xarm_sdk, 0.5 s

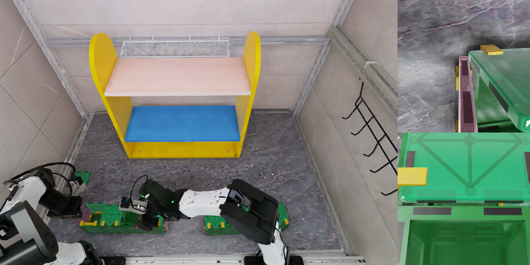R 159 176 77, 1 74 -67, 100 -1 0, 81. L 165 391 75, 0 -17 -98, -1 -98 17, 6. Camera -123 -52 888, 64 0 -77, -1 -100 -1
right.set_servo_cartesian([159.2, 176.1, 77.1, 180.0, -47.6, 89.4])
right.set_gripper_position(739)
left.set_servo_cartesian([165.0, 391.5, 74.7, 170.0, 0.0, -0.6])
left.set_gripper_position(52)

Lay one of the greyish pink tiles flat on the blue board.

right.set_servo_cartesian([154.3, 159.9, 51.7, 182.1, -42.3, 87.5])
right.set_gripper_position(617)
left.set_servo_cartesian([167.8, 396.1, 100.2, 170.4, -0.3, -1.1])
left.set_gripper_position(0)
